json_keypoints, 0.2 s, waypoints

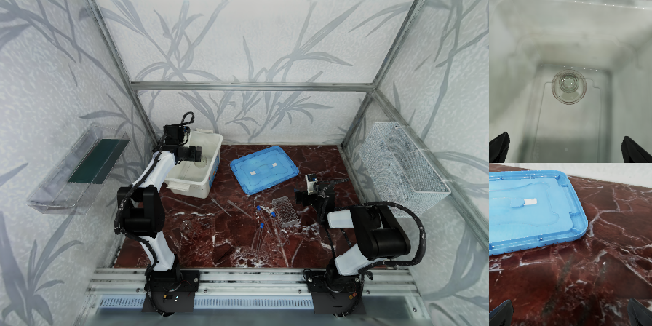R 381 -260 64, 86 16 -48, 21 -98 5, 95. L 495 292 191, 66 -5 -75, -9 -100 -1, 93. Camera -144 33 884, 64 0 -77, 0 -100 0
{"right": {"points": [277.3, -278.5, 121.7, 368.6, -203.4, 60.7, 392.5, -315.9, 66.5]}, "left": {"points": [415.9, 298.6, 280.2, 490.5, 235.8, 190.2, 500.2, 348.6, 190.8]}}

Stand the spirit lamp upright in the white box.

{"right": {"points": [277.3, -278.5, 121.8, 368.7, -203.4, 60.9, 392.5, -315.9, 66.7]}, "left": {"points": [359.4, 306.4, 315.6, 430.3, 243.3, 223.0, 441.0, 356.0, 223.5]}}
